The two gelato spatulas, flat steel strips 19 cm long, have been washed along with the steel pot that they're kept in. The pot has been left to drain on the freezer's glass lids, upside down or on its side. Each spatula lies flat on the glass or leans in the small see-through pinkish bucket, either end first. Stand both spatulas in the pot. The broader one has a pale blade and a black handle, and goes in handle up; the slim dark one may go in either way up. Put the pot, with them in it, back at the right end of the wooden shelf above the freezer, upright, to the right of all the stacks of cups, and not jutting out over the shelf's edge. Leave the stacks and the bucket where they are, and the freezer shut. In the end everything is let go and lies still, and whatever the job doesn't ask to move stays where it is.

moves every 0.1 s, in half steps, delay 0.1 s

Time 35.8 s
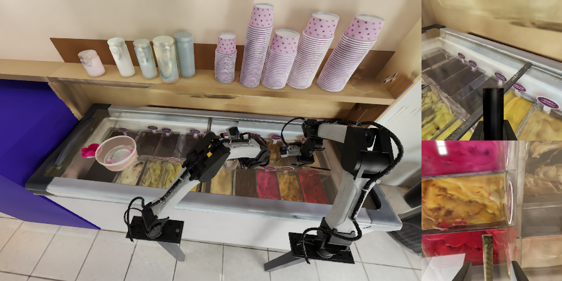C550 R613690371500600501519499598035 L518658385444522580582504557016

R500532497494500500465 L514488503504502493519
R500528497496500501486 L514488503504502493516
R501518499 L514488503504502493500
R500518497 L513488505503502494500
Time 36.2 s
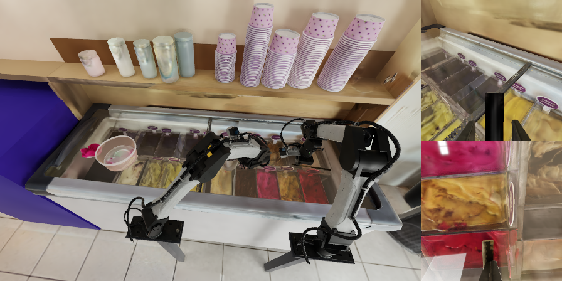C550 R613692371500600499519501598000 L518658385444522580582503557033

R500516497 L508490503
R500496497501500499500 L514484489503506497500
R502478496507500499500 L520476475503510497500
R493454496511498500500 L532464455504514496500
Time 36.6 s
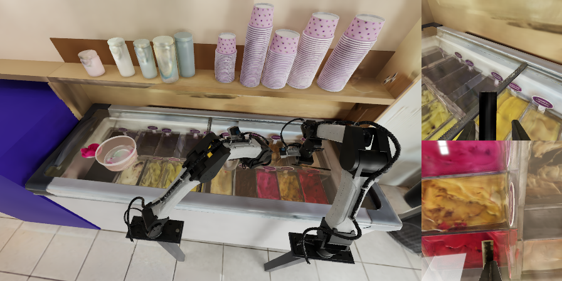C550 R613692371500600499519501598000 L520658384446522581583501556033

R483432494514498500500 L534452443503518494500
R462416492514498503500 L520440442504516493500
R441408490514496506500 L501432446504514493500
R423414480507496510500 L467436463504504493500
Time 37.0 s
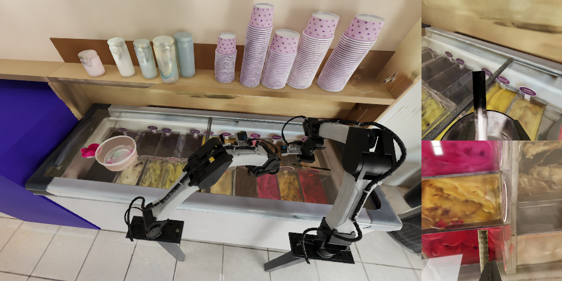C550 R612686372500600505518495598000 L528654376455523586588499547033

R411420471503496514500 L438442476503498494500
R410420470500498517500 L420448483503494494500
R410414473501500518500 L410448484503492494500
R409408477504500521500 L411446485506490492500
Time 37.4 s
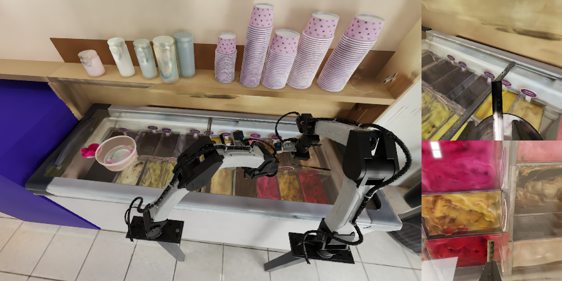C550 R602679371498600506515494599000 L522647371457523587589498545033

R409406477505500523500 L410450490506490489500
R409406474504498527500 L407452490506490492500
R407406473502498528500 L403452488504490493500
R407406470504496533500 L408452488504490493500
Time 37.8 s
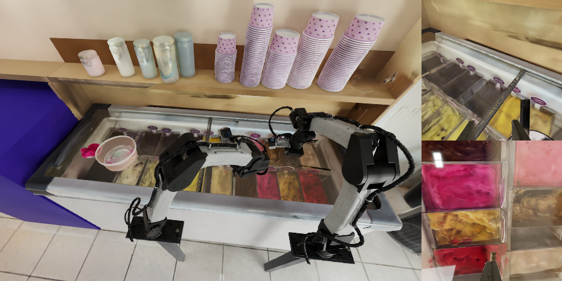C550 R590671371491599508513493599000 L510640369454523586588495548033

R406406468505494534500 L408454488504490493500
R406404468506492538500 L408458485503490494500
R404402470506490541500 L407458487503490494500
R403402471508488545500 L415462487503492497500
